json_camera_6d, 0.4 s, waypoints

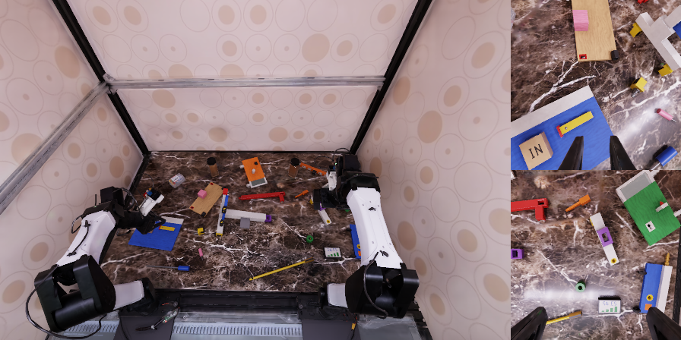R 266 120 779, 2 35 94, 100 1 -2, 93. L -366 190 837, 45 20 87, 80 35 -49, 26. Camera 885, -1 -64 -77
{"right": {"position": [0.266, 0.120, 0.779], "rotation": [0.015, -0.936, 0.352, 1.000, 0.008, -0.023], "gripper": 0.093}, "left": {"position": [-0.366, 0.190, 0.837], "rotation": [0.407, -0.913, 0.005, 0.797, 0.353, -0.490], "gripper": 0.026}}

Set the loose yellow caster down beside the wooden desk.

{"right": {"position": [0.266, 0.120, 0.779], "rotation": [0.016, -0.936, 0.353, 1.000, 0.008, -0.023], "gripper": 0.093}, "left": {"position": [-0.332, 0.240, 0.866], "rotation": [0.510, -0.719, -0.473, 0.373, 0.680, -0.632], "gripper": 0.026}}
